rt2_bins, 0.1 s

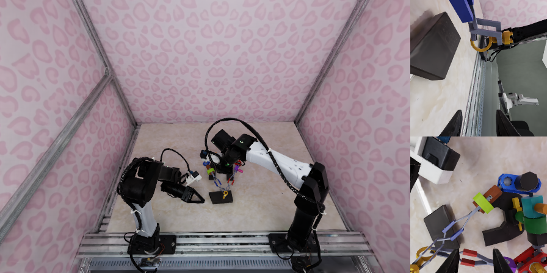R 280 3 169, 18 26 -95, 96 -27 11, 35. L 163 91 76, -34 -92 -21, -31 -10 94, 37. Camera -133 67 872, 66 0 -75, -1 -100 -1

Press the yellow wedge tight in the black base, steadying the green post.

0 119 130 129 128 125 124 159 128 128 128 128 128 128 149
